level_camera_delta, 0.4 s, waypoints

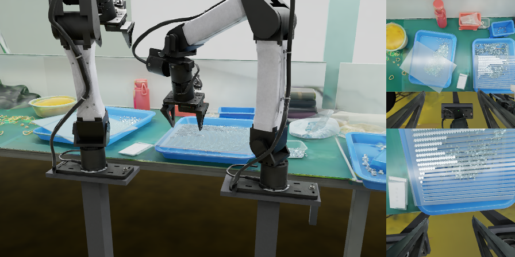R -20 308 1000, 8 96 26, 95 0 -32, 76. L -243 94 1163, 10 88 46, 97 1 -23, 92. Camera 418, 0 30 95, 100 0 0

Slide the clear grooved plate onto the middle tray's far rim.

R550523478493492499501 L500500500500500500501
